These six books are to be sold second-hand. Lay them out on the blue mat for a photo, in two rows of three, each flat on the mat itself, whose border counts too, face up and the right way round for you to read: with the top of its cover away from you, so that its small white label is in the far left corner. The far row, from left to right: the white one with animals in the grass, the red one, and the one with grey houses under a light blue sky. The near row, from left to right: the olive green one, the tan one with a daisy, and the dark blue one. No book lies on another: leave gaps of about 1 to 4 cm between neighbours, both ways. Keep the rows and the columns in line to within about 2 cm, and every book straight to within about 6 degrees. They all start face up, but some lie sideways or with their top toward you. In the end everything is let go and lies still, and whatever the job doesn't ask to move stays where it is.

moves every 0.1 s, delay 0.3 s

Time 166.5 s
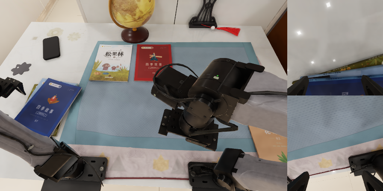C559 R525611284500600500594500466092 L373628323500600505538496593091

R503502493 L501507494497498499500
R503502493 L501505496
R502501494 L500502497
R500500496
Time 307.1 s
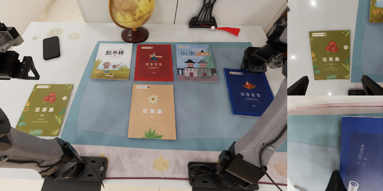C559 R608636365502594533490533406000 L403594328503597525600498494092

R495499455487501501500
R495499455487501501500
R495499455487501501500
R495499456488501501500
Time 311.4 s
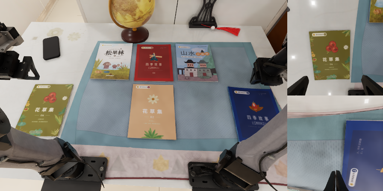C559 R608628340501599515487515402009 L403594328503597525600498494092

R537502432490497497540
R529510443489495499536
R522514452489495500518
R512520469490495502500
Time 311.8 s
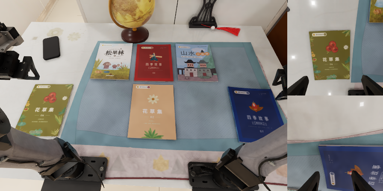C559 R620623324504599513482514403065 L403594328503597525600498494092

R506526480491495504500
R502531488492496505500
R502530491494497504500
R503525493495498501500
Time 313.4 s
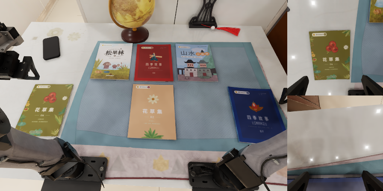C559 R628634308500600500486500401091 L403594328503597525600498494092

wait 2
R499502500
R499505500
R499505500
R499504500
R500502500
hold
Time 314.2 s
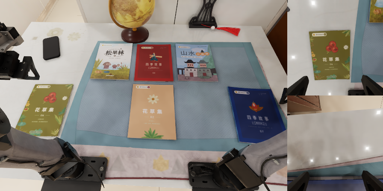C559 R628634308500600500486500401091 L403594328503597525600498494092

hold
R497502500
R495502500501500499500
R492502500
R492498502
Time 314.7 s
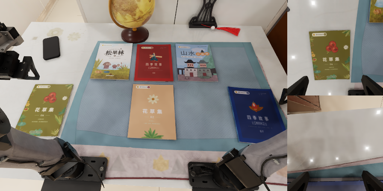C559 R628635308500600500486500401091 L403594328503597525600498494092

R490498502
R488498501
R485498502
R482498502
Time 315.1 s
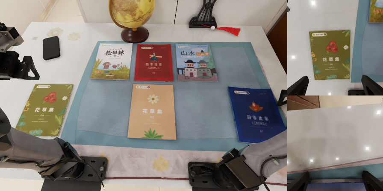C559 R627636308501600501486501401091 L403594328503597525600498494092

R476498502
R471498503501501503500
R469498504501501504500
R467498504501501504500
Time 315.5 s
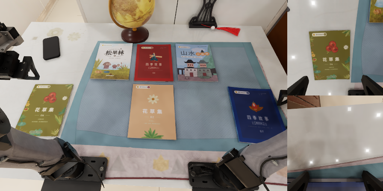C559 R626636308504600500487501401091 L403594328503597525600498494092

R465498505501501505500
R463498505502502505500
R463498506502502505500
R462498506502502505500
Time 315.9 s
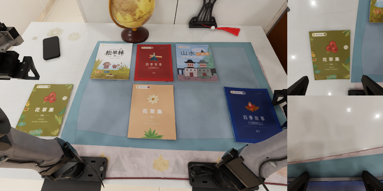C559 R621636308506600499488500401091 L403594328503597525600498494092

R461498506502501506500
R460498506502501506500
R459498505502501506500
R458498505502501506500
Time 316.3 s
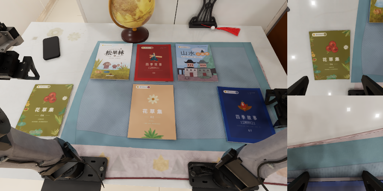C559 R615636309506600499488500401091 L403594328503597525600498494092

R456498505502501506500
R455498505502502507500
R454498504501502507500
R453498504501502507500
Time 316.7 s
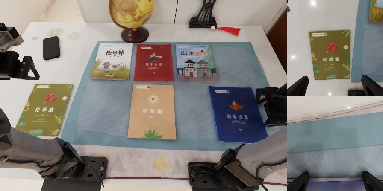C559 R606636310506600499490500401091 L403594328503597525600498494092

R453498502501502507500
R453497501501502507500
R455498500501503507500
R459498500501503507500
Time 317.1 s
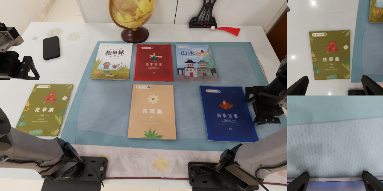C559 R597636312506600499492500400091 L403594328503597525600498494092

R464498498500504507500
R468498498500504507500
R470498497500503507500
R471498496500503508500
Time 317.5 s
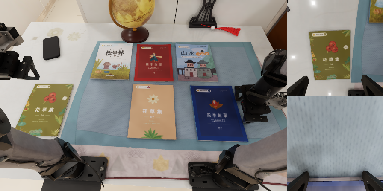C559 R589635314506600500493500400091 L403594328503597525600498494092

R471498496500503508500
R474498495500502508500
R473498495500502507500
R473498495500502507500
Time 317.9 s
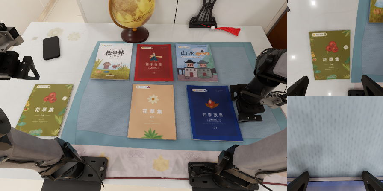C559 R585635315506600500492500400091 L403594328503597525600498494092

R475498495500502507500
R479498495500502507500
R481498495500502507500
R482498495500502507500
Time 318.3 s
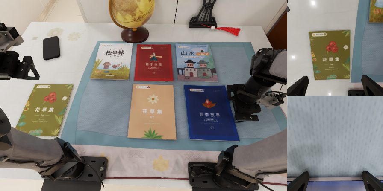C559 R582635315506600500492501400091 L403594328503597525600498494092

R482498495500502507500
R482498495500502507500
R484498495499501507500
R488498495499501505500
R494498495499500503500
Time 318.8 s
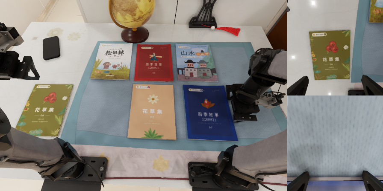C559 R580635315504600501491501400091 L403594328503597525600498494092

R499498497
R502498499
R504498500
R504498500
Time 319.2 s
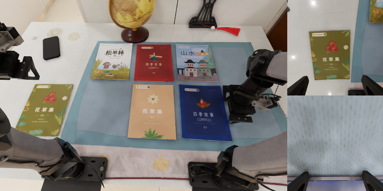C559 R576635314498600500490500401091 L403594328503597525600498494092

R504498501
R504499502
R504499502
R504499502
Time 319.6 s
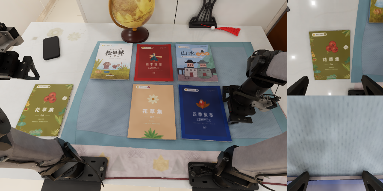C559 R576635313498600500490500401091 L403594328503597525600498494092

R504499502
R504499502
R505494502 L500501501
R507489502 L500502502
R506478503500498498500 L500510508499499501500
R505468504500497499500 L500517514499499502500
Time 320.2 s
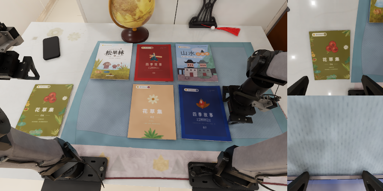C559 R576635313498600500491500400091 L403594328503597525600498494092

R493466507501487499500 L498531524500498504500
R481469507501478500500 L497541531501498506500
R463481509502463501484 L494548537499497506500
R451489514503453501484 L491548542497496505500
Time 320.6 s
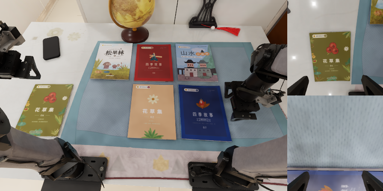C559 R577627315499600503495503400091 L403597331502597525600499493092

R444493518505445501477 L489547545494495504500
R441492522507442501485 L490547543491495503500
R441488526509440500477 L490531541491496503500
R439485531511440500484 L489516540493496504500
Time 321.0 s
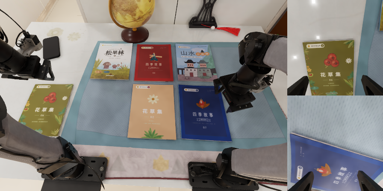C559 R564623318498600503538504408069 L404613341501598519600500493092

R439485533512439500477 L491510530494496503500
R438488533511439499485 L495513518492497502500
R437490533512439498477 L499520503490497499500
R435489534513438497484 L501524497489498498500
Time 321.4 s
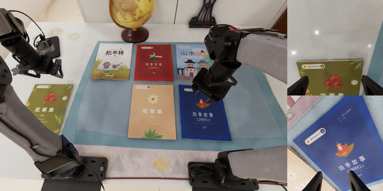C559 R547620323497600508582508443043 L402621353500599512600501494092

R436489535514439496481 L502521494490498499500
R436489537515441496489 L501518496492499499500
R445491534515449496491 L501515497494499500500
R453493531514456496500 L501515498495499500500
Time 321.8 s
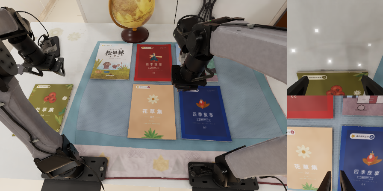C559 R525615330492599512599506512009 L401628357501600506600499496092

R468496526512470497500 L500514498496499501500
R477498523509480498500 L500514499496499501500
R485500519507489500500 L500513499497500501500
R487500518506494501500 L501512499497500501500
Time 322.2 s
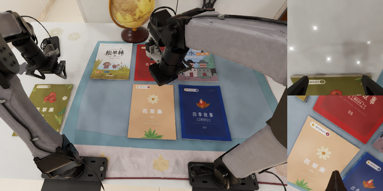C559 R512613335489598517583500556000 L401630356502600503600498496092

R488501516505497502500 L501511498497500501500
R488501516505498502500 L501510497496500501500
R488501516505499502500 L501510497496500501500
R488501516505499502500 L502510496496500501500
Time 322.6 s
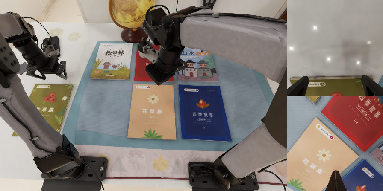C559 R511612336489598517578497563000 L401631357502600504600499496092

R489500515504499502500 L502509497497499500500
R492499511504500502500 L501505498
R496499507503500502500 L500503498
R498499503 L500502498
